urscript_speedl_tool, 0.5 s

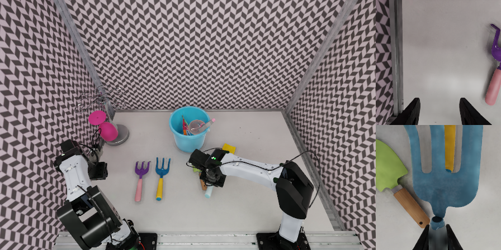R 107 811 343, 9 98 18, 92 -1 -39, 21. L -395 755 346, -2 97 25, 100 0 8, 51. Camera 884, -1 77 64, 100 1 0

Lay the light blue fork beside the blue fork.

speedl(in_tool([-0.057, -0.095, -0.012, 0.04, -0.01, -0.26]), a=5) # right
rq_move(255) # right
speedl(in_tool([0.000, 0.000, 0.000, 0.00, 0.00, 0.00]), a=5) # left
rq_move(116) # left
